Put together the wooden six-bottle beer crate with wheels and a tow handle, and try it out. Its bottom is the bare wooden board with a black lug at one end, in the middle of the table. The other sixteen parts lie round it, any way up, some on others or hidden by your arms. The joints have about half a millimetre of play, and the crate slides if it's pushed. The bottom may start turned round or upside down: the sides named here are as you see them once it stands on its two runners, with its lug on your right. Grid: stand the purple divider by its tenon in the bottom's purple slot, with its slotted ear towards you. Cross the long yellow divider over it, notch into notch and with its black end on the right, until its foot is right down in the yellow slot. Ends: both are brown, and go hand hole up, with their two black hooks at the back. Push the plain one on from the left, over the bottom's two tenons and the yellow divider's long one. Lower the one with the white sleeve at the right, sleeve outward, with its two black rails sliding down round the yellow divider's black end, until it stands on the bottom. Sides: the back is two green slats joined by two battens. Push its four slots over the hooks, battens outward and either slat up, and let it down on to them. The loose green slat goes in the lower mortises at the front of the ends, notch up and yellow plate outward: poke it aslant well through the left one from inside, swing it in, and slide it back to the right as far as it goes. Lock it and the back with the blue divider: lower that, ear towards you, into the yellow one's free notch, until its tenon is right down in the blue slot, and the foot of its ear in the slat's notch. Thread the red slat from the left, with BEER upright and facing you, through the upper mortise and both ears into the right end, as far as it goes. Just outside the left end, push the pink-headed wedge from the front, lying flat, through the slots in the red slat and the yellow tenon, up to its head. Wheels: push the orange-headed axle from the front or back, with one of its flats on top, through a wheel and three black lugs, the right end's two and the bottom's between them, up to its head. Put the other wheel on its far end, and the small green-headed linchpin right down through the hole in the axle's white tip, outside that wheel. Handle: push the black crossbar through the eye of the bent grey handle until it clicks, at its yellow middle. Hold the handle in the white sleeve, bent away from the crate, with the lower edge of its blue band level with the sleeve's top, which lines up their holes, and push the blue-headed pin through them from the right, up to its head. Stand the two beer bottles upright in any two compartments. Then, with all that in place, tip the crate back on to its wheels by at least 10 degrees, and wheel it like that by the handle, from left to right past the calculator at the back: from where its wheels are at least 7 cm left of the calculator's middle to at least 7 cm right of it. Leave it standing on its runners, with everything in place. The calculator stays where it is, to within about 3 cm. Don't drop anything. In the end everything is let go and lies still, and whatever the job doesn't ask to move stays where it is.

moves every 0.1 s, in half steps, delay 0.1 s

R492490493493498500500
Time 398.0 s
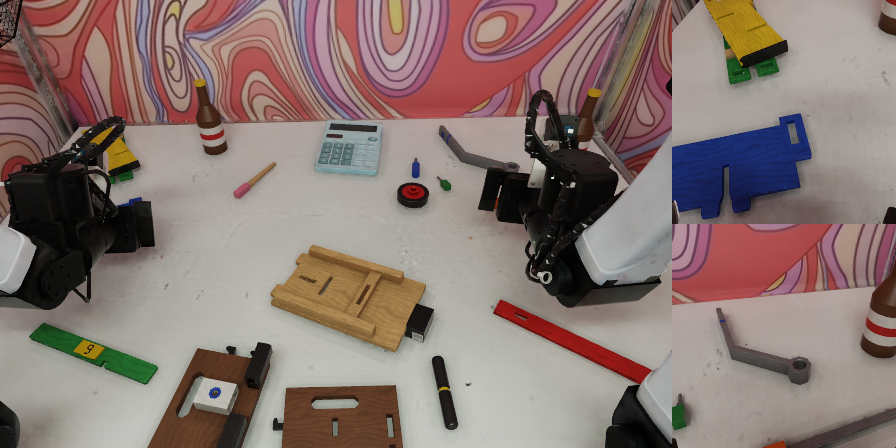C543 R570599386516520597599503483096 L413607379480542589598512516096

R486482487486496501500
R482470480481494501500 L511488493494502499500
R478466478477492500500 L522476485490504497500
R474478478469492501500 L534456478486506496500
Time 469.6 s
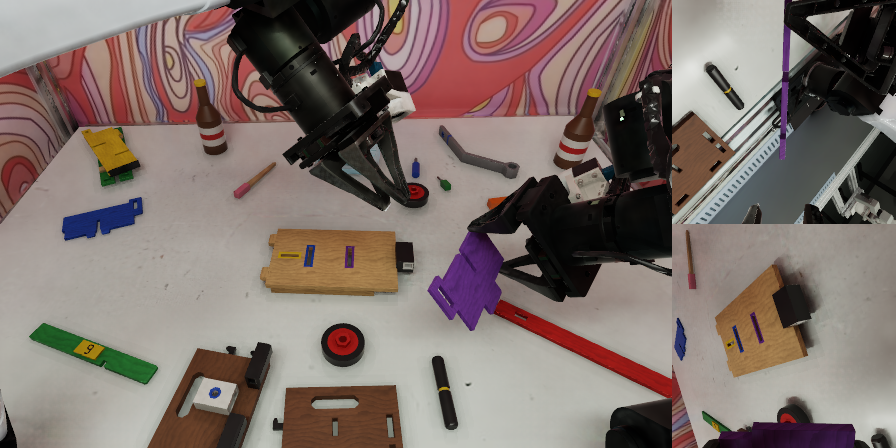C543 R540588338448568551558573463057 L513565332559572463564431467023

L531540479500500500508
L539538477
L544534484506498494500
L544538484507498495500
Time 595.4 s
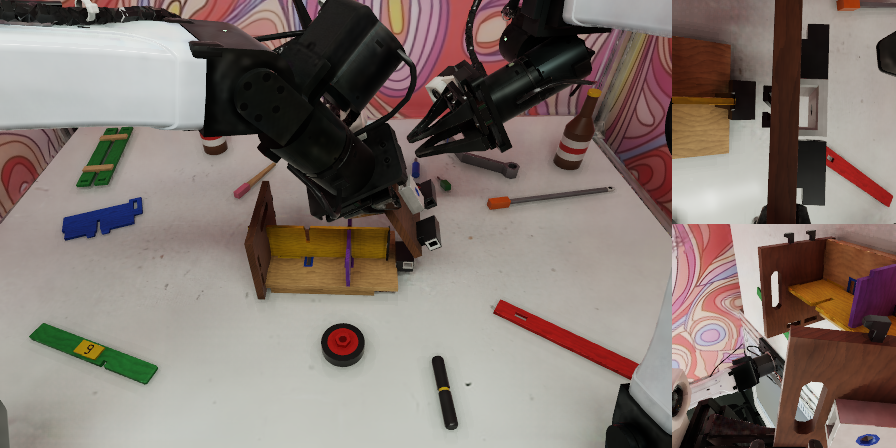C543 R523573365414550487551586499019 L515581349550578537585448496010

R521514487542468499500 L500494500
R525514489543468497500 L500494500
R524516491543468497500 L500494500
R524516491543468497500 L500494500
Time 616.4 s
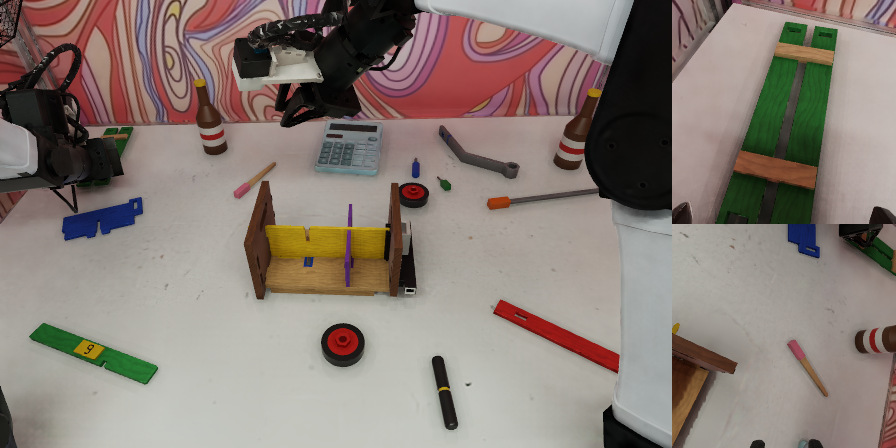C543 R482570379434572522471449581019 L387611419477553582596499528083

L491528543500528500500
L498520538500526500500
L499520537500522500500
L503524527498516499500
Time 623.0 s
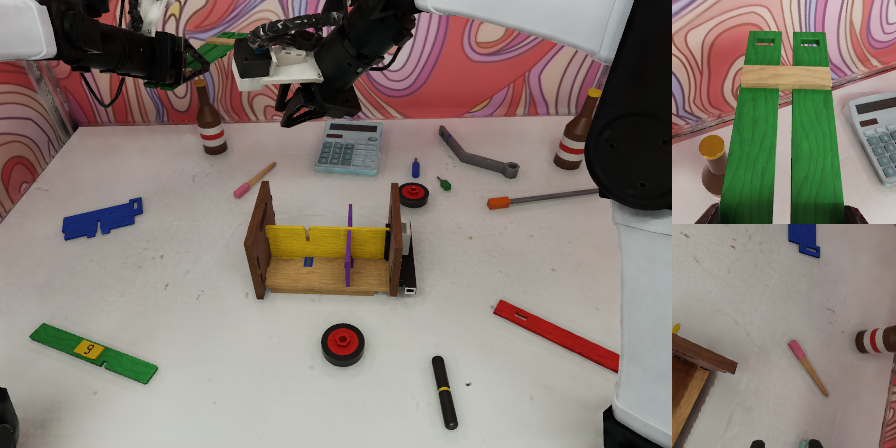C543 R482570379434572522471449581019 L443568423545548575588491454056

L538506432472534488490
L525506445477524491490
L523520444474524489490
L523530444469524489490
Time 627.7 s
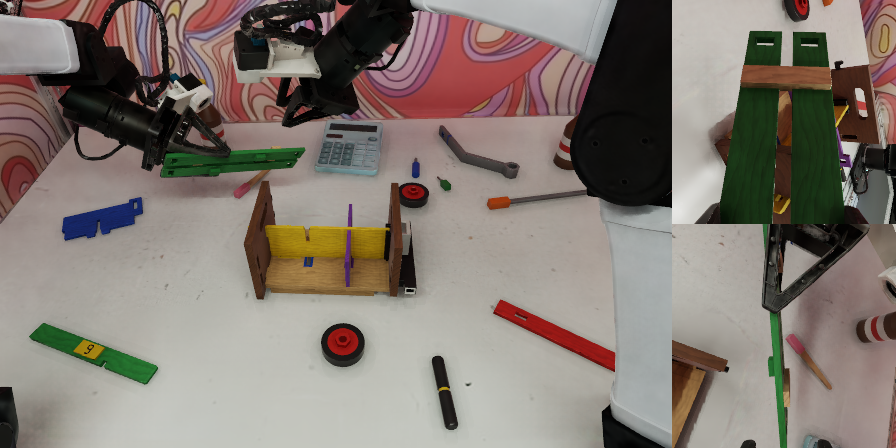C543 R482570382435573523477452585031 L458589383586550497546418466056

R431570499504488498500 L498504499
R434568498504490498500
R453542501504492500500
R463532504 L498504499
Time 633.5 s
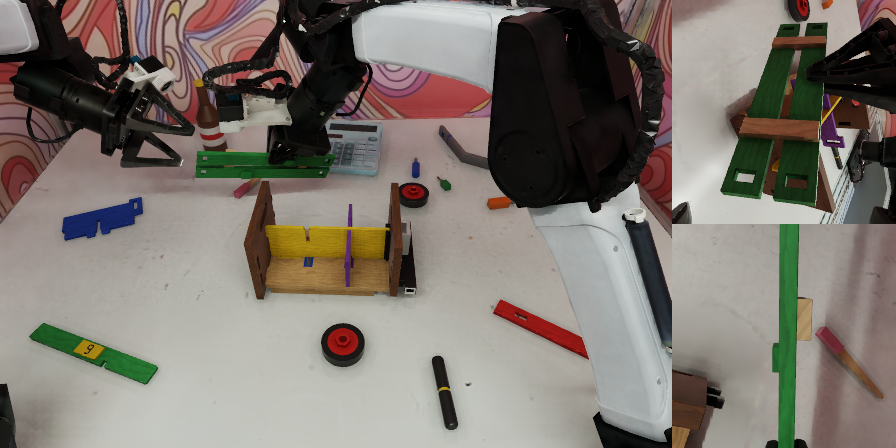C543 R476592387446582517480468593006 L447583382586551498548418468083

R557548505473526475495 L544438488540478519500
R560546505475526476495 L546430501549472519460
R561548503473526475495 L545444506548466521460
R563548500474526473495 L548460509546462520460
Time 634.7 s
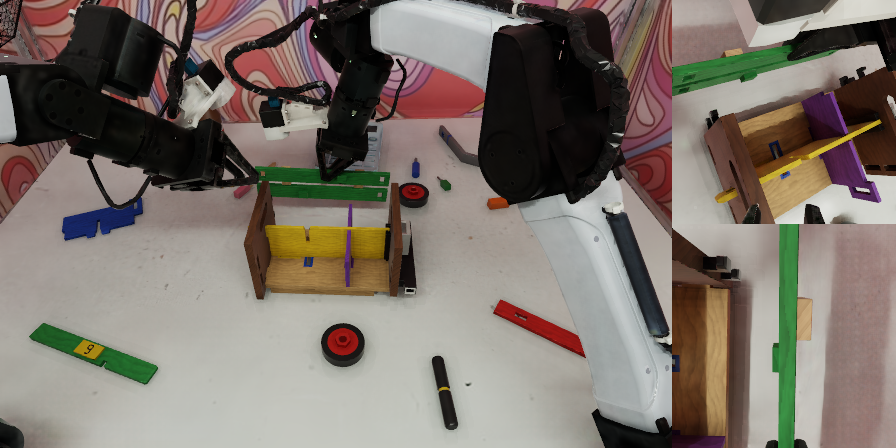C543 R496601386469595504503497600006 L472582363559568543580458458021

R515510479494506490495 L521458524541466501500
R504484498503504495495 L523460520541466501500
R505484499503504495495 L524460519542466499500
R506484497503504495495 L530466513547464499500
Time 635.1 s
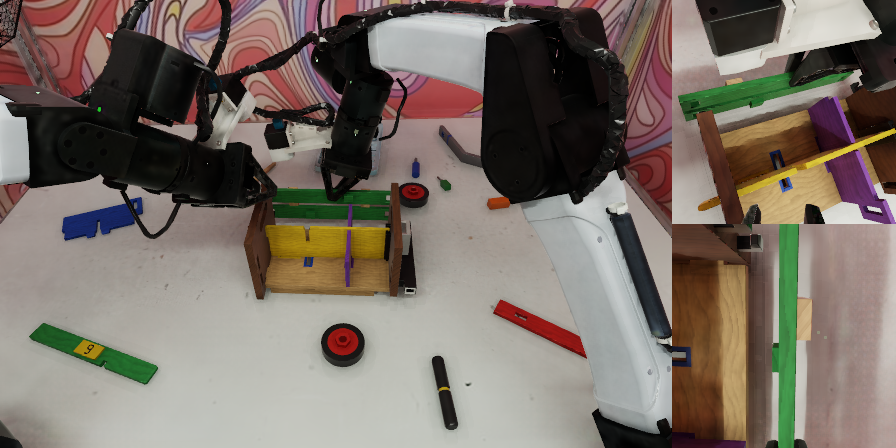C543 R497606383473596500505501600006 L477585361549567555586470459021

R506484497503504495495 L533472510550460501500
R506486497 L540482507555456502500
R505492496 L539488513553454501500
R504498498 L522484522544458496500
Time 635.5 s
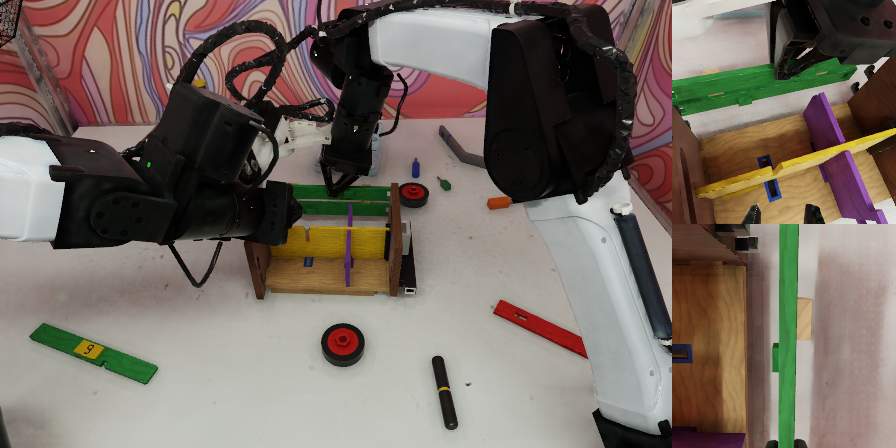C543 R498604383474596502506499600006 L486589355538561569591487462021

L512476523540460491500
L510466522538464487500
L513472517533468487500
R498504499 L515480511529474487500
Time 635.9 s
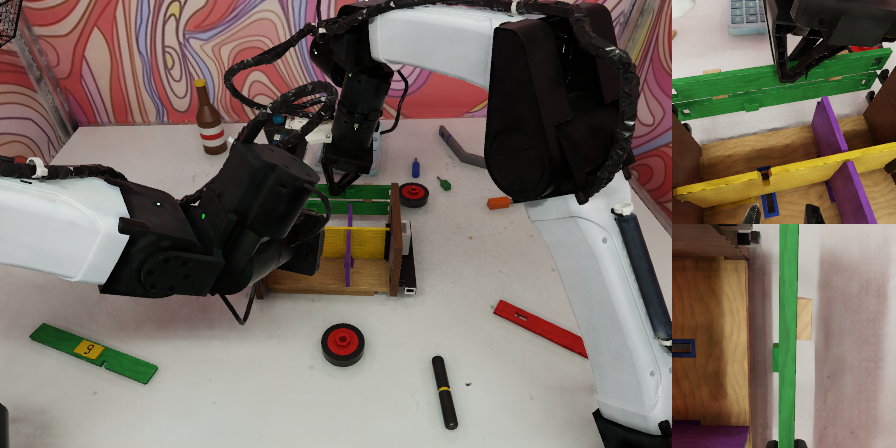C543 R498603382475597502507499600006 L490593354526552581596498471021

R498506499 L509478512524476486500
R498506499 L506476513522478485500
R500504500 L506476513521480484500
R500504500 L507476511519482483500
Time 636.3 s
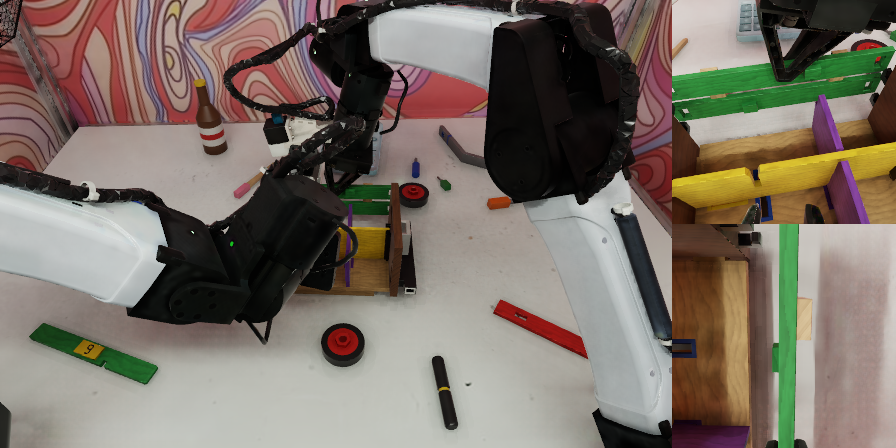C543 R498603382475597502506499600006 L492596354520547586597503476021

R499504502 L508478509516484484500
R500504500 L509480508516484484500
R500504500 L507478508515486483500
R500504500 L506472510513488482500
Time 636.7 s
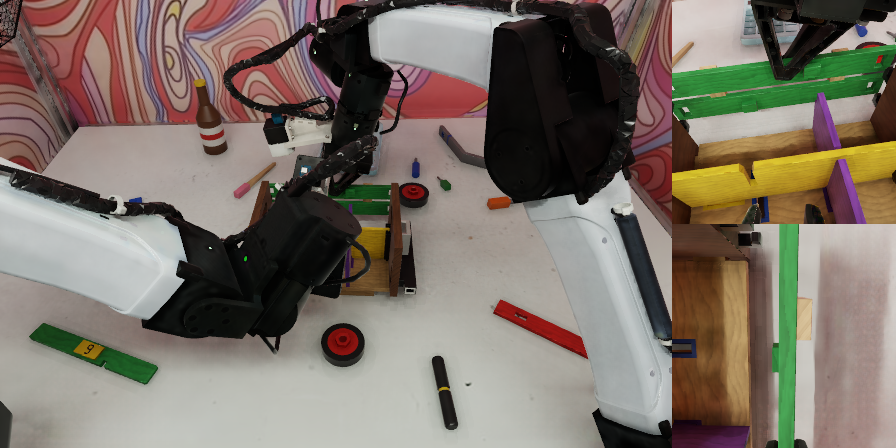C543 R498603382475597502506499600006 L493598353517544588597506478021

R500504500 L502468513511488481500
R500504500 L502468513511490481500
R500504500 L503470511510490483500
R500504500 L503470511510490483500
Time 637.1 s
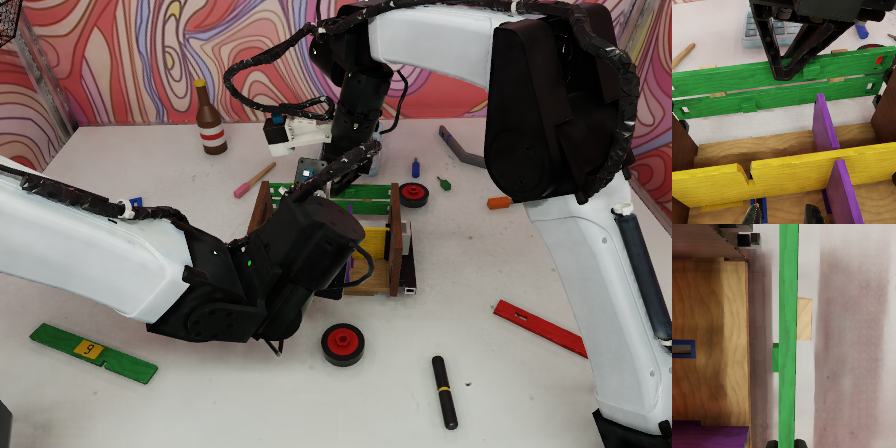C543 R498603382475597502506499600006 L493597353516542589598505480021

R500504500 L501476510508492486500
R500504500 L501480505506494490500
R500504500 L502488504504496493500
R500504500 L502492501
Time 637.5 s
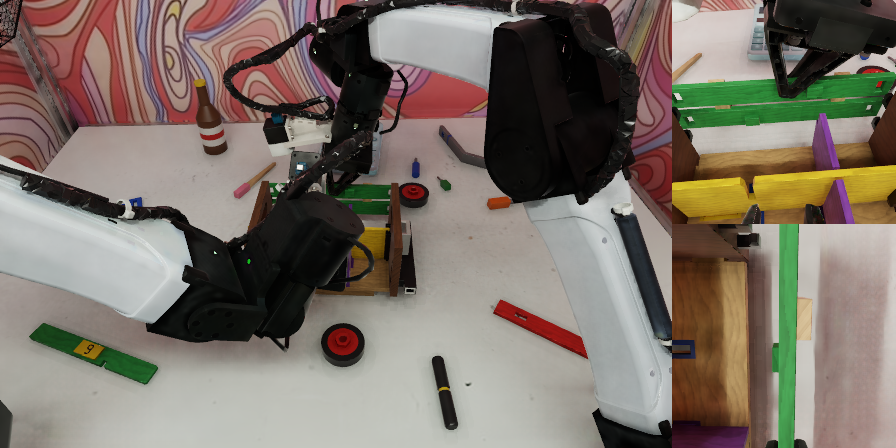C543 R498603382475597502506499600006 L493595355515538591599500484021

R500504500 L503494499
R500504500 L503498499
R500504500
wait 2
L509502484496498500513
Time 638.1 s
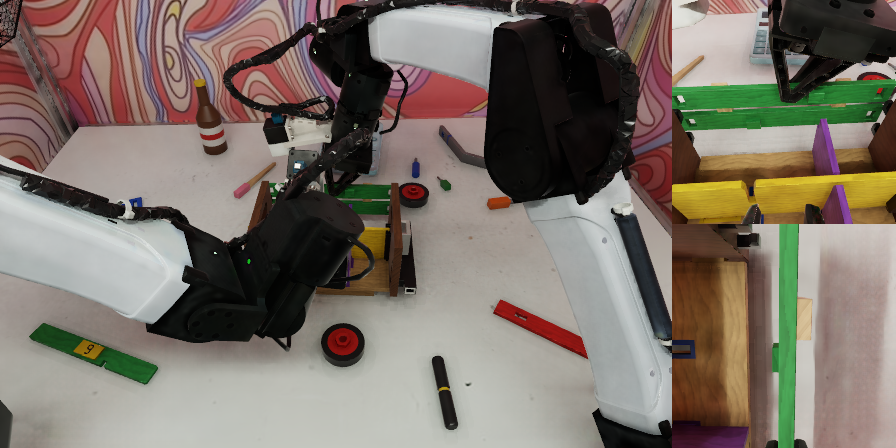C543 R498603382475597502506499600006 L493594355515537592599499485021

L517504471492494502513
L518508464489494503508
L510516467490492506500
L497528470488490509500
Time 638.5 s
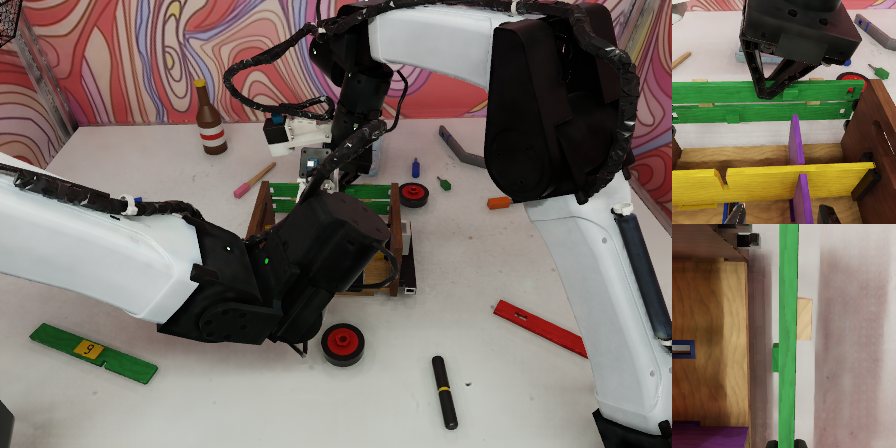C543 R498603382475597502506499600006 L498592351516539591599495484034

L496528472488488512500
L497524473489490510500
L496520475489490510500
L493522473489490510500
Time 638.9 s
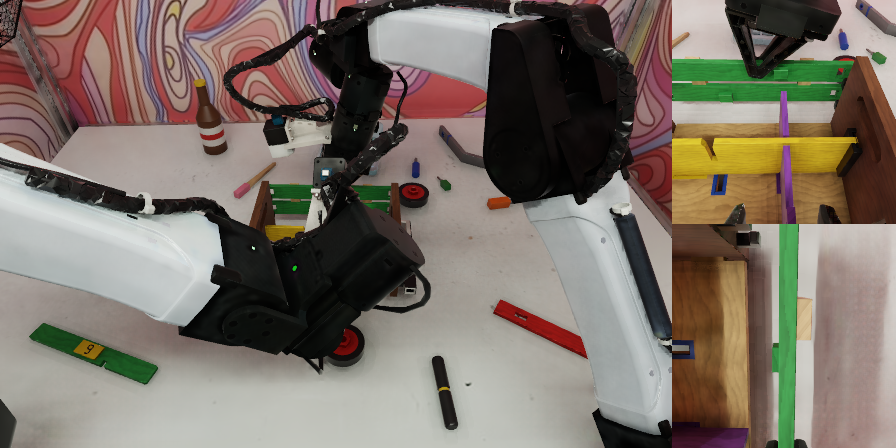C543 R498604382475597502506500600006 L501593346513543589599495488034

L495522474489490510500
L496522472491490511500
L495522474491490511500
L487524490493490512500
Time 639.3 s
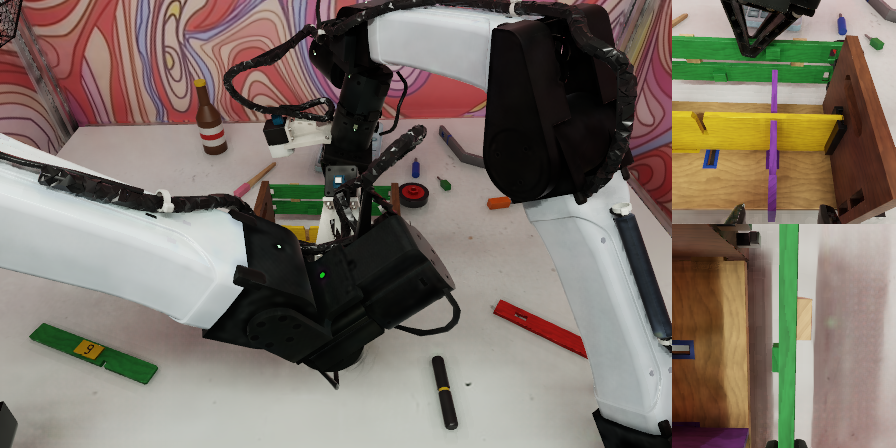C543 R498604382475597502506500600006 L503594342511547587599494490034

L483526506496490511500
L479528520497492512500
L482530527498496511500
L485528533499496509500
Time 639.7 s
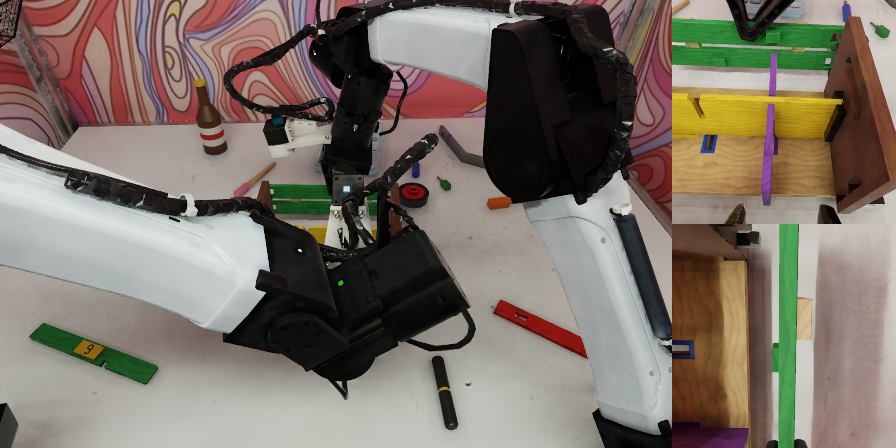C543 R498604382475597502506500600006 L504596341508549587600496493034

L489528535499498509500
L489534531498500511500
L489538531497502512500
L488540528496502511500
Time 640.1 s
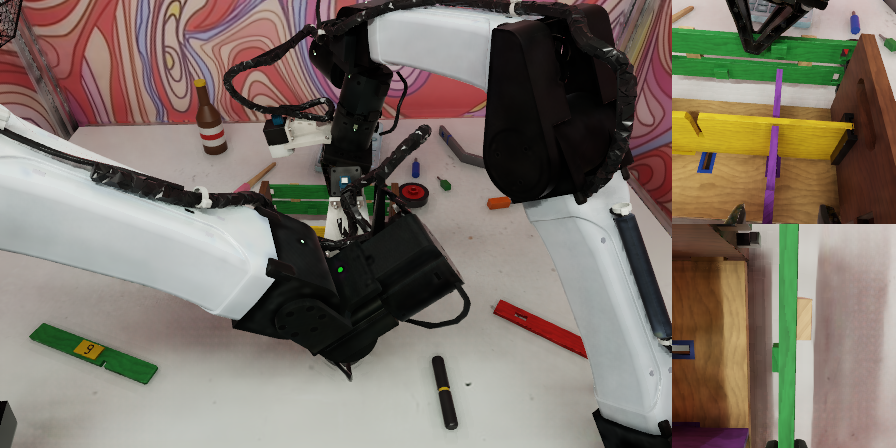C543 R498604382475597502506500600006 L504597346507548588600494496034

L488542528495504513500
L489538519495504513500
L490538517493504512500
L491536516494504510500
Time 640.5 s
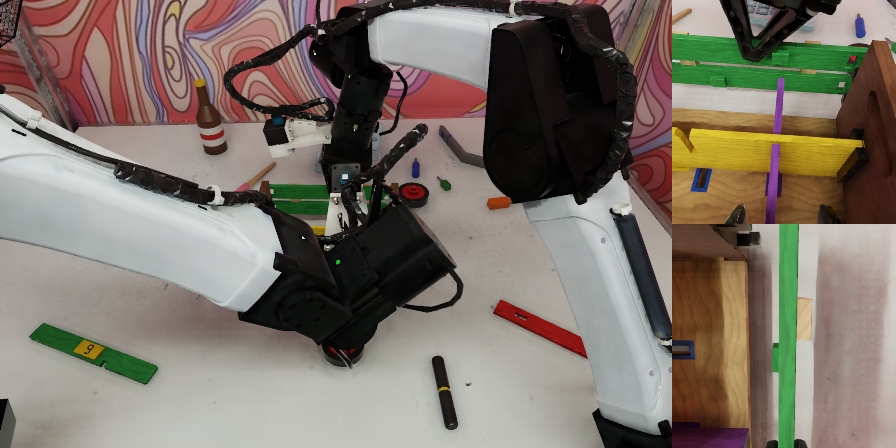C543 R498604382475597502506500600006 L504599350506547588600495496034

L490538517494504510500
L488538516494504510500
L488538516496504511500
L488538516495504513500
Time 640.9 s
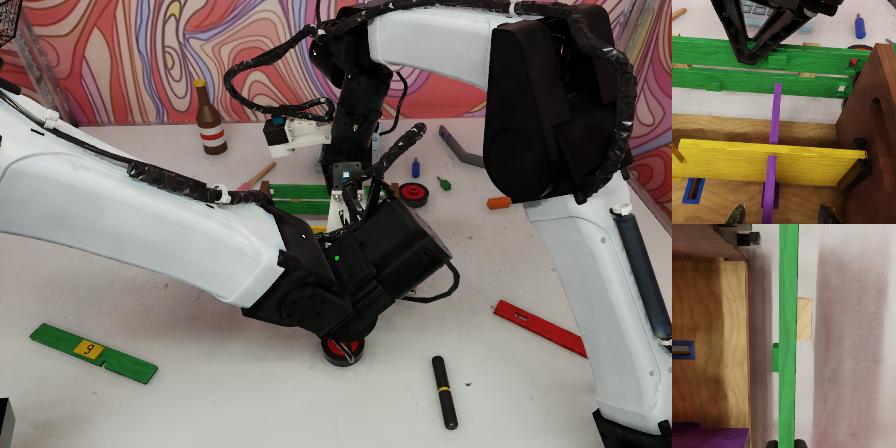C543 R498604382475597502506500600006 L504600352507547588600494496034

L487536514495502513500
L488532509494502510500
L488528505494502510500
L489526503495502509500
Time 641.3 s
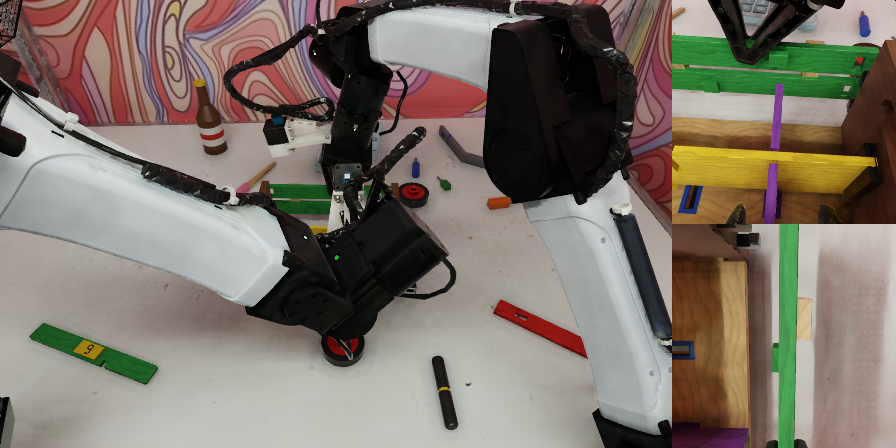C543 R498604382475597502506500600006 L504602354506548588600495496034

L489524503494502510500
L487526502494502510500
L488524500495502509500
L489518498496502507500
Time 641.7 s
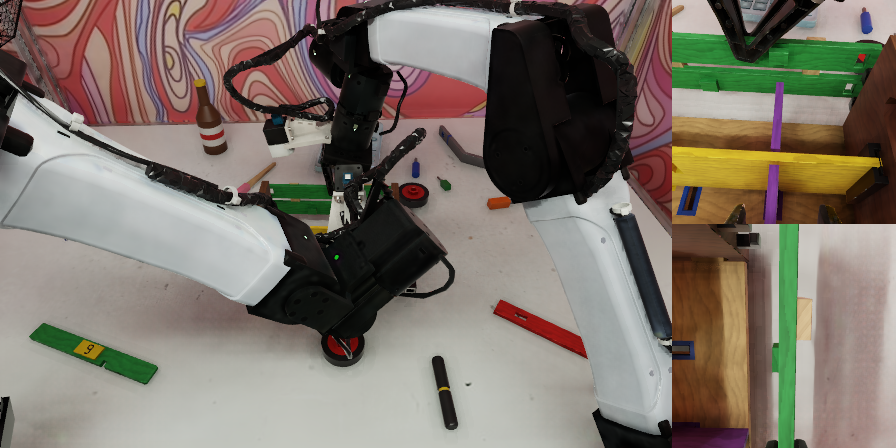C543 R498604382475597502506500600006 L504603355506548587600497495034

L495512497497502505500
L498504499
hold
hold
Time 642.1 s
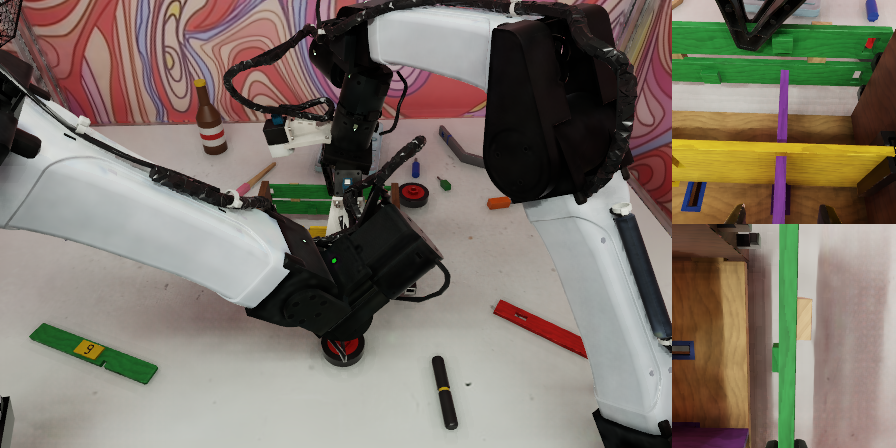C543 R498604382475597502506500600006 L503605354506550586600499494034

hold
L497500501500500500465
L499498502500500500465
L500498500500500500486
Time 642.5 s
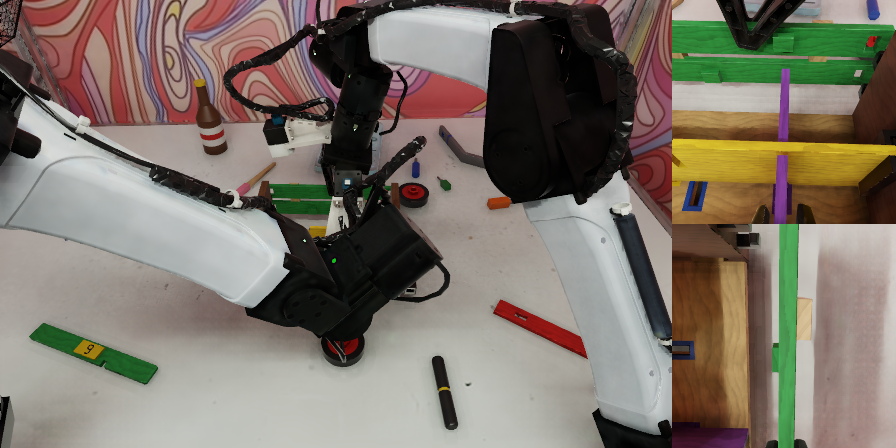C543 R498604382475597502506500600006 L503605354505550586600499494009

hold
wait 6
R500500496498496499495
R501500491497492501495
R501500491498492499495
